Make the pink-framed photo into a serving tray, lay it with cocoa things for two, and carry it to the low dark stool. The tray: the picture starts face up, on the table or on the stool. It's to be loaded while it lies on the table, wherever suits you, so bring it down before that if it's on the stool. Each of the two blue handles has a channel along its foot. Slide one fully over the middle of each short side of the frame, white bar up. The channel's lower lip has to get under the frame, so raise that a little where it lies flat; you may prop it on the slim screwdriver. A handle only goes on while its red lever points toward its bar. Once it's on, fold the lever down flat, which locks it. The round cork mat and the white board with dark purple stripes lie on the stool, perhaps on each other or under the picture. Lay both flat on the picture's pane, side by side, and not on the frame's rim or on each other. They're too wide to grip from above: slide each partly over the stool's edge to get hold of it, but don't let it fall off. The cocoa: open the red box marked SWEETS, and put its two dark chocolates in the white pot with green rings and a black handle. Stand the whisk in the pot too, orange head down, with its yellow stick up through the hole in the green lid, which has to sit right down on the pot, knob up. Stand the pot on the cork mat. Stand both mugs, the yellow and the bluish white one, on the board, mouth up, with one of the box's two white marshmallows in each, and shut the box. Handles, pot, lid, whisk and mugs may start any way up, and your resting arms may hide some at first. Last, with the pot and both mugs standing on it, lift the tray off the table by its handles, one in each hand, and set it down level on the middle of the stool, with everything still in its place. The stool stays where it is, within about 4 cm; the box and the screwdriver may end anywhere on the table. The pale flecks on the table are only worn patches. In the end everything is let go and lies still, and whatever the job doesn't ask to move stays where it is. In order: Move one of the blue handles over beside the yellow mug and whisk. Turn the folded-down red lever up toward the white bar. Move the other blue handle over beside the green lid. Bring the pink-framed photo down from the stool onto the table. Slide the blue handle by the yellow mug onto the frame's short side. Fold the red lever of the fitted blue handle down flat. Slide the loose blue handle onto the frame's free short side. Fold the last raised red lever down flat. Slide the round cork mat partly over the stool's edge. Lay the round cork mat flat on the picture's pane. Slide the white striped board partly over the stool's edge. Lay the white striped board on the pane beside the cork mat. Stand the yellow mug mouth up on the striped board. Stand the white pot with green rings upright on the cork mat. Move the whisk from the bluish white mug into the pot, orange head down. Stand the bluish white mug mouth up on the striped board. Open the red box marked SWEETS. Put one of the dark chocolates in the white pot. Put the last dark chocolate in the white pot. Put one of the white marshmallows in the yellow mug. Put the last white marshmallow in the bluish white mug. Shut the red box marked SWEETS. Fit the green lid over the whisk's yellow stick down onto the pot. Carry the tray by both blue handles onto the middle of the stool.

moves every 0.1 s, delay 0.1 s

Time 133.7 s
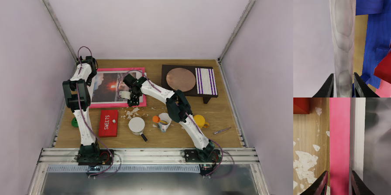C560 R477732370459591491497509600021 L382721401431572495573569500016

R502496493 L512500499500502498490
R502496493 L515500498500502497490
R502496493 L516500498500503497490
R501496494 L516500497500502497490
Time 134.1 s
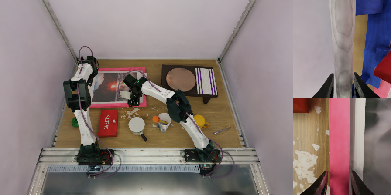C560 R478732370459591491498509600021 L384721402431572496573569500016

R500496495 L514500497500502497490
R500496496 L512500497500502497490
R500497497 L509500496500501497490
R500497497 L507500496500501497490
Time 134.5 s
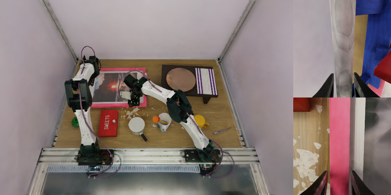C560 R478732369459591491498509600021 L387721403431573497573569499016

R498497499500499501490 L506500497501501497490
R497497500501499501490 L506500498502501497490
R497499501503499502490 L506500498503501497490
R497501501503499502490 L505501498504501498490
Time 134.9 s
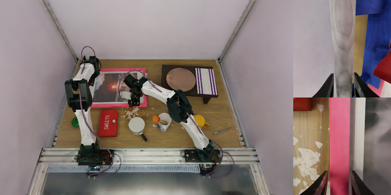C560 R478732369459591491498509600021 L387721402432573497573568499016

R497503500504499501490 L505502497504501498490
R497504500504499501490 L505502496503501498490
R497504500503499501490 L504502496502501497490
R497504500503499501490 L504502496502501497490
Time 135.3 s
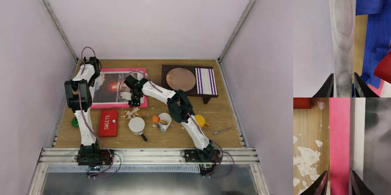C560 R479733369459591492498508600021 L388722402432573498573568500016

R496503500 L504502497502501497490
R496503500 L503502497501501497490
R496502500 L503502497501501497490
R496502500 L504502498501501497490
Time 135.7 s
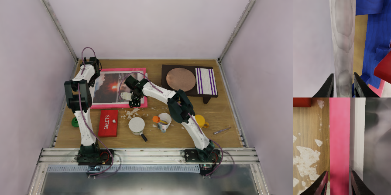C560 R479733368459591493498507600021 L388722402431573499573569501016

R496502500 L503502498
R496502500 L503502498
R496502501 L503502498
R496502501 L503502498
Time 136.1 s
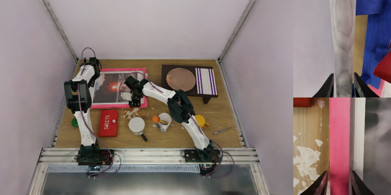C560 R479733368459591493498507600021 L388722401431573500573569501016

R496502501 L503501498
R496502500 L502501498
R496502501 L502501498
R496502501 L502501498
R497501501 L503501498
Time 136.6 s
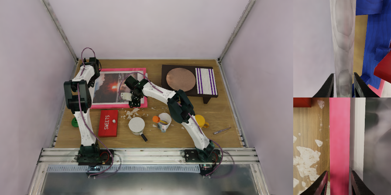C560 R479733368458591493498507600021 L388722401432573500573568502016

R497501501 L503501499
R497501501 L503501499
R498501502
R498501502
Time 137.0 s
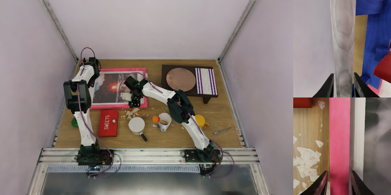C560 R479733368459591493498506600021 L388722401433574500574567502016

R498501502
R498501502
R498501502
R498501502
R498501502
R498501501
R498501501 L502500500
R498501502 L502498500
R498501501 L502498500
R498501501 L502498500
R498501501 L503499499
R498501501 L504499498499499500490
R498500501 L506499498
R498501501 L509499498499498500490
R498500501 L511499499
R498500501 L513499500
R497500501 L514499503
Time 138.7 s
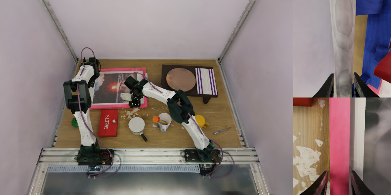C560 R479733368459591493497506600021 L388722400433574499574567504016

R497500501 L514499504
R497500501 L514499505
R496500501 L513500506
R496500501 L513500506
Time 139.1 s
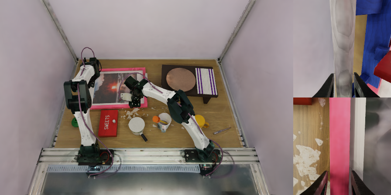C560 R479733368460591493496505600021 L388721399432574498573568505016

R496500501 L513500506
R496500501 L513501506
R496500501 L513501506
R496500501 L513501506
R496500501 L513501506
R496500501 L513501506
R496500501 L513501506
R496500501 L513501506
R496500501 L513501506
R496500501 L512501506
R496500501 L512501506
R496500501 L512501506
R496500501 L513501507
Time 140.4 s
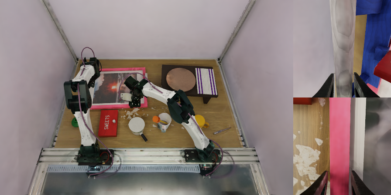C560 R479733368460591494496505600021 L388721399432573498573568505016

R496500501 L512501507
R496500501 L512501507
R496500501 L512501507
R496500501 L512501507
R496500501 L511501506
R496500501 L509500505
R496500501 L507500504
R496500501 L505499502
R496500501 L504499501
R496500501 L503499500
R496500501 L503499500
R496500501 L503499500
R496500501 L503499500
R496500501 L504499500
R496499501 L505498500
R496499501 L506498500
R496499501 L508498500
R496499501 L510498500500503499490
